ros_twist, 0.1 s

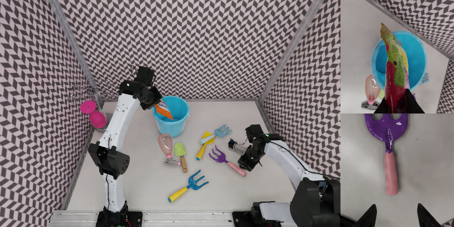R 233 -293 87, 7 1 -100, 73 -68 4, 57. L 458 147 298, 53 -24 -81, 33 -82 46, 18. Camera -106 69 884, 64 1 -77, 0 -100 -1

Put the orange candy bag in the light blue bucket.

right_twist: {linear: {x: -0.002, y: 0.002, z: 0.004}, angular: {x: 0.01, y: 0.00, z: 0.02}}
right_gripper: {position: 0.058}
left_twist: {linear: {x: 0.017, y: -0.023, z: -0.029}, angular: {x: 0.01, y: 0.04, z: -0.02}}
left_gripper: {position: 0.000}
